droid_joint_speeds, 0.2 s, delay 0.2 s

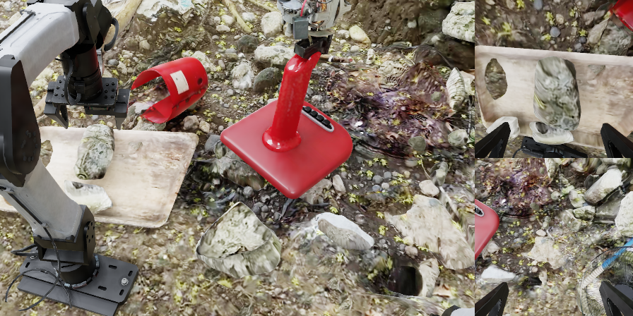R joints -12 76 97 -83 -7 -12, 278 -343 293, 48 2 -88, 1 -100 -1, 95. L joints 10 82 67 -74 -6 -9, 233 362 125, 0 12 -99, 33 -94 -11, 94. Camera -262 -64 779, 59 17 -79, 28 -96 0

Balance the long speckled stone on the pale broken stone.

[0.00, 0.00, 0.00, 0.00, 0.00, 0.00, 0.00, 0.03, 0.03, -0.14, 0.20, 0.00, 0.03, 0.01]
